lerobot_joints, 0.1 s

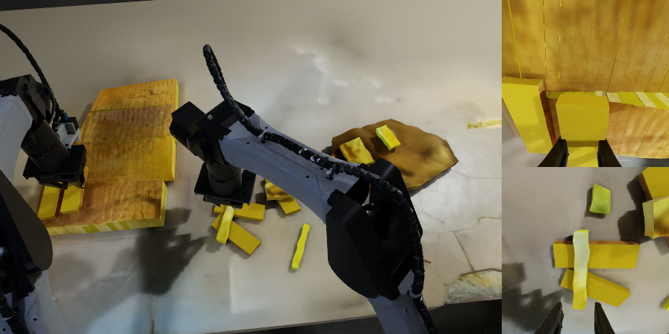R joints 39 128 114 -74 0 58, 341 30 75, 1 2 -100, -32 -95 -2, 31. L joints 12 130 115 -77 0 14, 424 341 72, -3 0 -100, -3 -100 0, 29. Camera 23 22 707, 53 -6 -84, -12 -99 0
{"right_j1.pos": 39.0, "right_j2.pos": 128.5, "right_j3.pos": 113.5, "right_j4.pos": -74.0, "right_j5.pos": -0.2, "right_j6.pos": 57.7, "right_grip.pos": 33, "left_j1.pos": 11.9, "left_j2.pos": 129.6, "left_j3.pos": 115.1, "left_j4.pos": -77.0, "left_j5.pos": -0.1, "left_j6.pos": 13.7, "left_grip.pos": 31}

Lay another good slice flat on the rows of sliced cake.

{"right_j1.pos": 39.2, "right_j2.pos": 130.5, "right_j3.pos": 113.1, "right_j4.pos": -72.5, "right_j5.pos": -0.2, "right_j6.pos": 58.6, "right_grip.pos": 32, "left_j1.pos": 12.0, "left_j2.pos": 130.5, "left_j3.pos": 115.6, "left_j4.pos": -75.3, "left_j5.pos": 0.2, "left_j6.pos": 14.4, "left_grip.pos": 29}
